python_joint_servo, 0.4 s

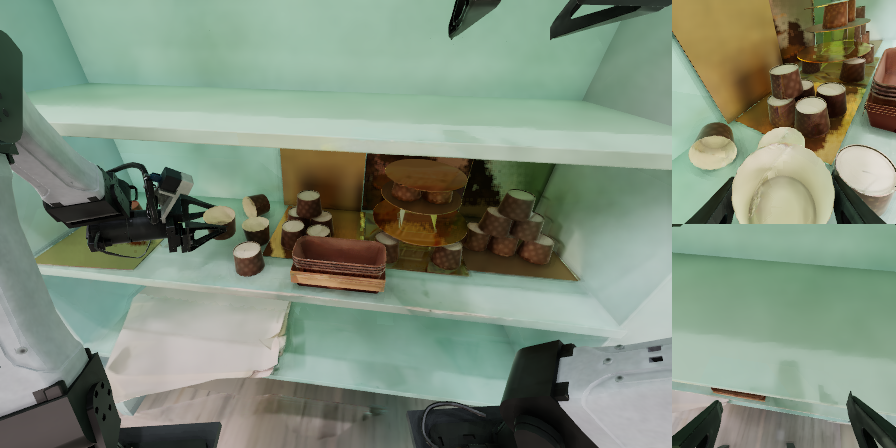R joints 47 61 105 -89 39 31, 194 -176 418, 83 -2 -55, -2 -100 2, 92. L joints 22 114 58 -14 79 79, 391 211 89, 44 -88 -19, -90 -41 -17, 63. Camera -94 -4 402, 82 -6 -56, -6 -100 2
right.servo_j([0.819, 1.061, 1.827, -1.558, 0.680, 0.544])
right.gripper.move(0.092)
left.servo_j([0.385, 1.996, 1.017, -0.245, 1.370, 1.386])
left.gripper.move(0.063)

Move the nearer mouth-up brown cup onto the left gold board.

left.servo_j([0.540, 1.900, 0.991, -0.263, 1.218, 1.502])
left.gripper.move(0.061)
